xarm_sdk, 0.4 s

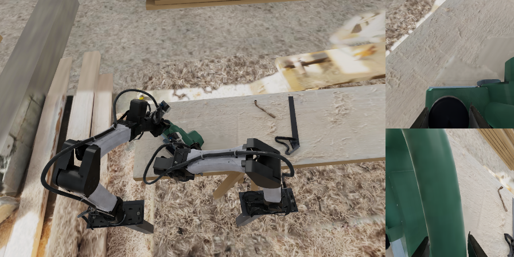R 219 -17 129, 77 -24 -59, 22 -77 60, 38. L 366 104 99, 44 -57 -70, -79 -61 -1, 42. Camera -152 -4 932, 50 -2 -87, -7 -100 -2
right.set_servo_cartesian([219.0, -17.5, 129.4, 134.5, -32.5, 45.0])
right.set_gripper_position(356)
left.set_servo_cartesian([366.1, 103.7, 98.6, -179.5, -45.9, -53.0])
left.set_gripper_position(388)

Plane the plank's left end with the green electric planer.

right.set_servo_cartesian([219.7, -24.2, 129.6, 127.9, -32.9, 49.3])
right.set_gripper_position(261)
left.set_servo_cartesian([346.7, 107.6, 65.5, -184.2, -41.8, -50.6])
left.set_gripper_position(0)
